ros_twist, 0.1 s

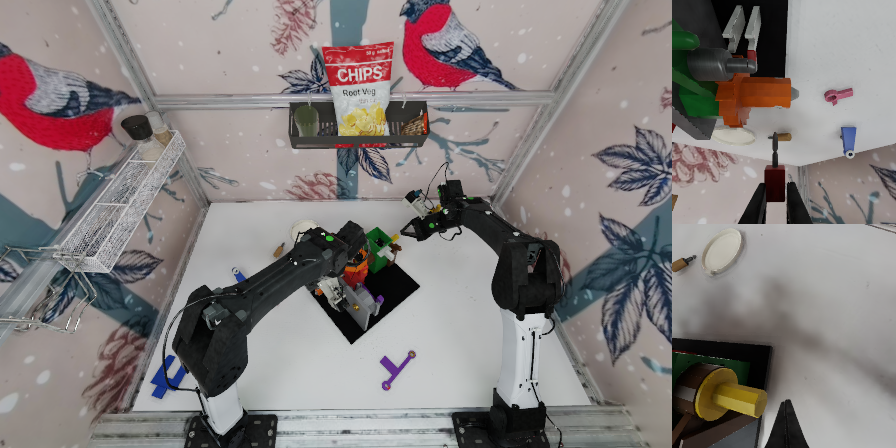R 516 -161 90, 27 66 -71, 67 -65 -36, 0. L 338 127 145, 42 31 -85, -62 79 -2, 13. Camera -51 62 798, 65 0 -76, -1 -100 -1

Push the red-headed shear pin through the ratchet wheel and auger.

right_twist: {linear: {x: 0.000, y: 0.000, z: 0.000}, angular: {x: 0.00, y: 0.00, z: 0.00}}
right_gripper: {position: 0.000}
left_twist: {linear: {x: 0.000, y: 0.000, z: 0.000}, angular: {x: -0.02, y: -0.04, z: 0.00}}
left_gripper: {position: 0.000}
